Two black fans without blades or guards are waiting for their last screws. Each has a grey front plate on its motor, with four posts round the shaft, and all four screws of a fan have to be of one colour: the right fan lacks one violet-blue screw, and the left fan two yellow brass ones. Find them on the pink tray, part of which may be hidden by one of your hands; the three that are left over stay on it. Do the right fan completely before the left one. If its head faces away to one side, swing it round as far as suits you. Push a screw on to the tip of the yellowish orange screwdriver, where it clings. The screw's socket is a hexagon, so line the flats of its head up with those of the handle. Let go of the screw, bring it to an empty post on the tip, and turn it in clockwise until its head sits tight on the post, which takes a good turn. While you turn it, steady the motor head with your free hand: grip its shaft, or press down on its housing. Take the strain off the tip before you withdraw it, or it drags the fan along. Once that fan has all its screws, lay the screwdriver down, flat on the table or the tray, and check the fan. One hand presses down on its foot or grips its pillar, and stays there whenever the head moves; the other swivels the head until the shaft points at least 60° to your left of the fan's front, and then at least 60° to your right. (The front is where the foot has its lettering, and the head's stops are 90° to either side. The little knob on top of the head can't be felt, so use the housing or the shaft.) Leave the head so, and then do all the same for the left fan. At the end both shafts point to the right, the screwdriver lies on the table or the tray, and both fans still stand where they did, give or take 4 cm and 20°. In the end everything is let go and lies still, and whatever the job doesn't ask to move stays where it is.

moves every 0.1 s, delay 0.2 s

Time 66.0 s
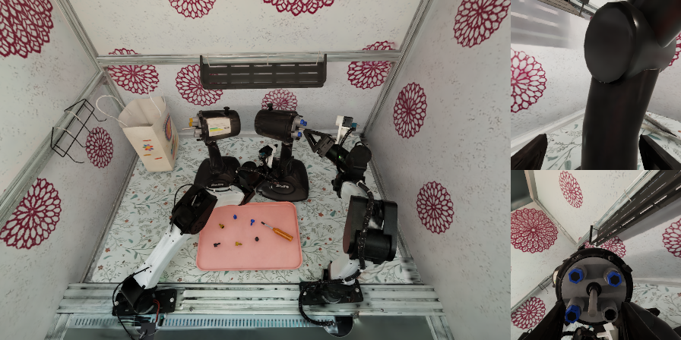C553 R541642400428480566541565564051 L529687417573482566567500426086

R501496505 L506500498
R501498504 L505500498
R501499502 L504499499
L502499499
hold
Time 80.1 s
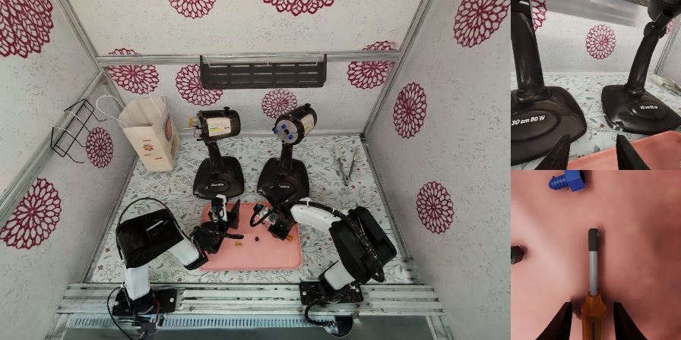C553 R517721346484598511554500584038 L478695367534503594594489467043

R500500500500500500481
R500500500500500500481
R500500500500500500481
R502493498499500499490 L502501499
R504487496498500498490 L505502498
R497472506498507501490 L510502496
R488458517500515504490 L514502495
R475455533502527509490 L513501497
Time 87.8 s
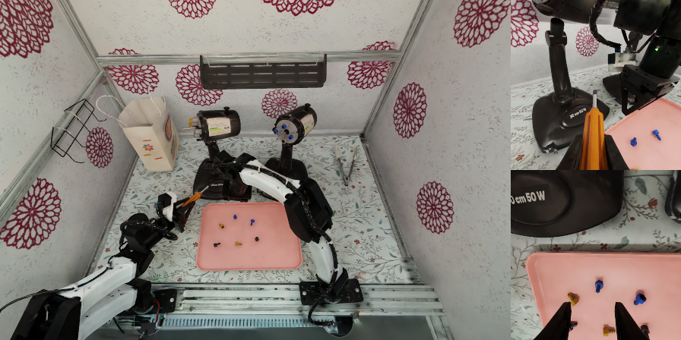C553 R476702368485598511599515499040 L442680356561509578579499439020

R508518487496491488500 L513495445508536502490
R509513492497495491500 L520492443510540503490
R511511495497498492500 L530488449514542504490
R511510495497499493500 L534479456519541505490
R511510495497500493500 L537469465527535504490
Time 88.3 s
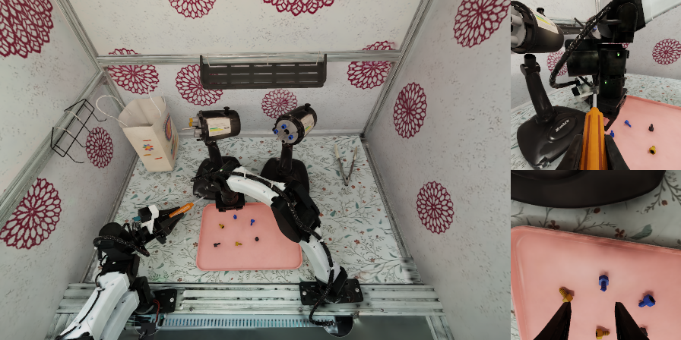C553 R473708363493599507599506514040 L440673341583498556556512418020

R511511495497500493500 L537458471534530502490
R510510495497500494500 L532454477536522499490
R507507497498500496500 L527456483534515495490
R505503498 L519468488524509495490
R502501498 L513478492515506495490
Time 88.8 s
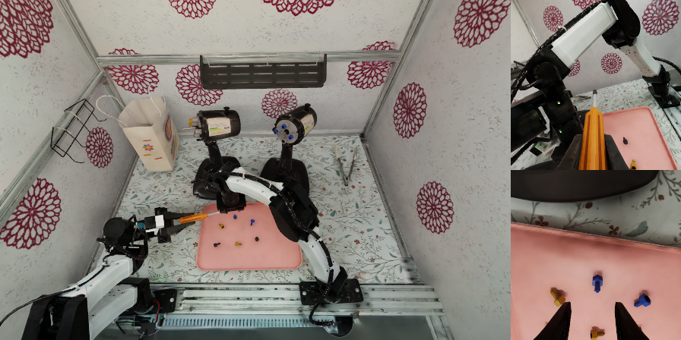C553 R475710362497600505599502515040 L453663331598491516518540410020

R501501498 L506487497507502496490
L503494501502500497490
L501497502
L501498502498499498490
L501499503496499499490
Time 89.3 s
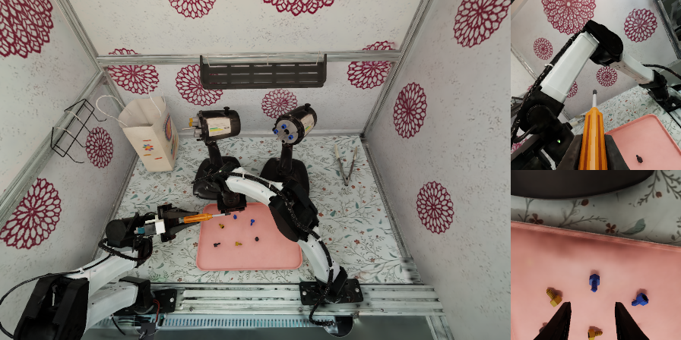C553 R475710362499600505599501515040 L458656328599485505512557419020

L501500504495499499490
L501501504495499499490
L501501503496499499490
L500501503497499500490
L500501502
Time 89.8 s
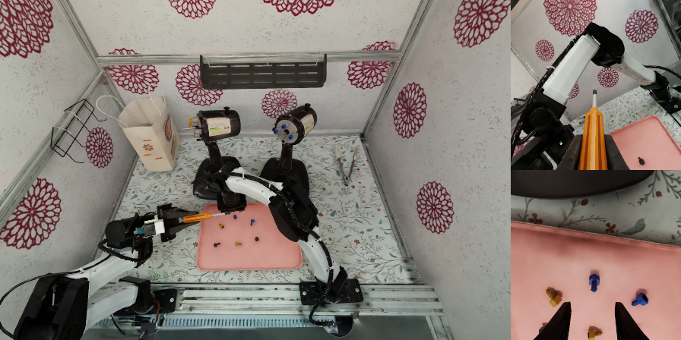C553 R476710362499600505599500515040 L458656328599484506514557419020

hold
hold
hold
hold
hold
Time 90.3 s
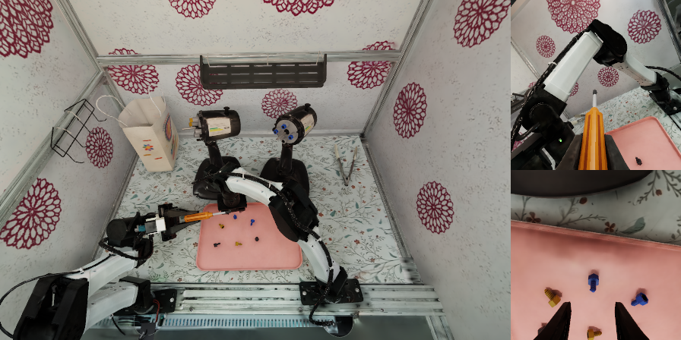C553 R476711362499600504599500515040 L458656328599485507514553417020

hold
hold
hold
hold
R498505501500502501500
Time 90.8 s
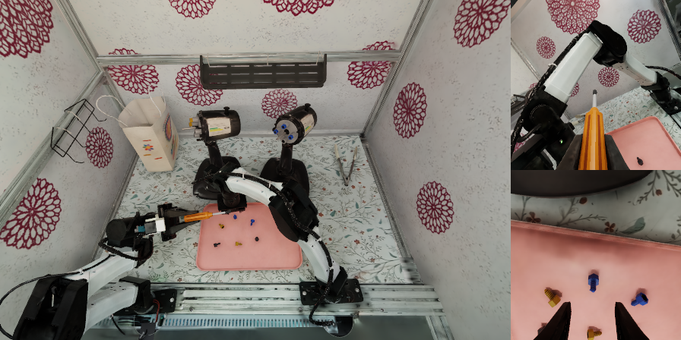C553 R476711362499600504599500515040 L458656328599484507514555417020

R496511502500505502500
R497521501500509502500
R497529501499511502500
R498527500499510501492
R497522501499507501492
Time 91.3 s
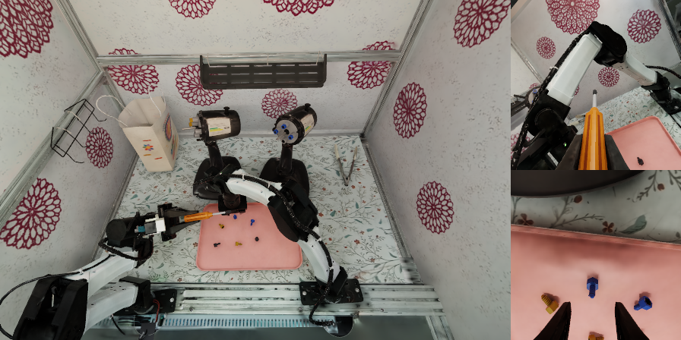C553 R476714362499600504599500510040 L458656328599484507514555418020

R497515501499505501490
R497511501499503501495
R497509500
R499508499
R499507499
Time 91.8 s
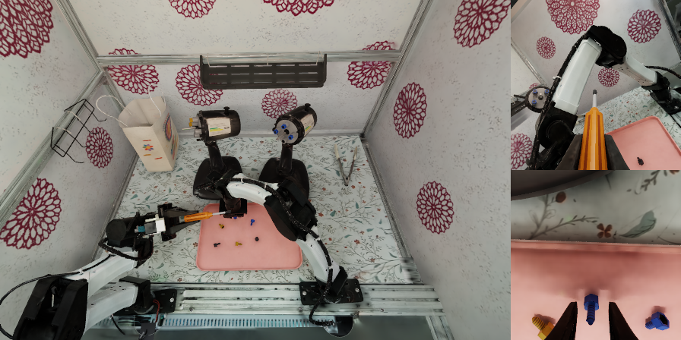C553 R476720362499600504600501503028 L458656328599484507514555418020

R499506499
R499506499
R499506499
R499505499
hold
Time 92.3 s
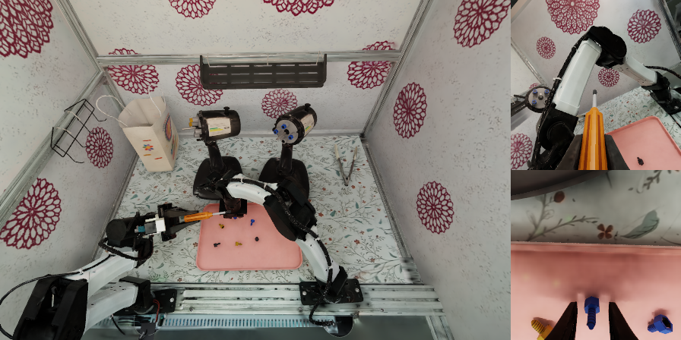C553 R476721362499600504600501502028 L458656328599484507514555418020

hold
hold
hold
R500499500500500500472
R500499501500500500472
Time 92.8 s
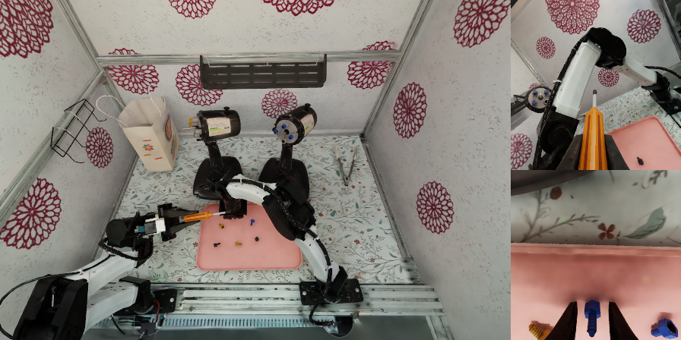C553 R476722361499600503600501502028 L458656328599485507514555418020

R500499501500500500489
R500499500500500500489
R500499501500500500489
R503493499499500499490
R506486497498500497490
R503466500499501500490
R498448504500502504490
R493431504499507517490
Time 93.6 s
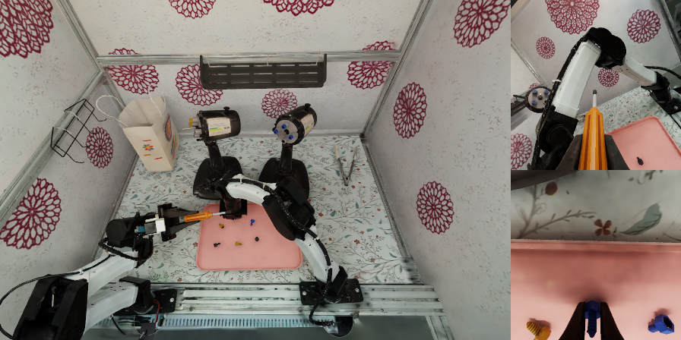C553 R476721361500600501600500502013 L458656328599485507514555418020

R491418502498511529490
R496412503498514539490
R497412505499515546490
R499417501499513548490
R497419498500510550490 L500500500499500500490
